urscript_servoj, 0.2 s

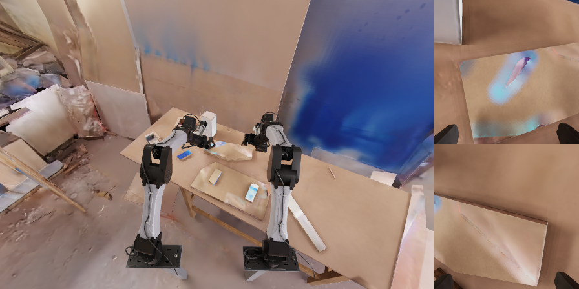R joints -4 132 114 -53 -22 6, 528 -197 80, 32 37 -87, -4 -92 -40, 91. L joints -11 135 111 -32 28 4, 551 45 76, 38 -55 -74, -48 -80 35, 91. Camera -129 -34 835, 66 2 -75, 2 -100 -1
servoj([-0.0620, 2.3037, 1.9979, -0.9230, -0.3883, 0.1087]) # right
rq_move(2) # right
servoj([-0.1931, 2.3488, 1.9296, -0.5593, 0.4931, 0.0708]) # left
rq_move(3) # left

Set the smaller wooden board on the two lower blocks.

servoj([-0.0741, 2.3214, 2.0197, -0.9644, -0.4373, 0.0742]) # right
rq_move(1) # right
servoj([-0.1816, 2.3809, 1.9685, -0.5518, 0.5462, 0.0940]) # left
rq_move(0) # left
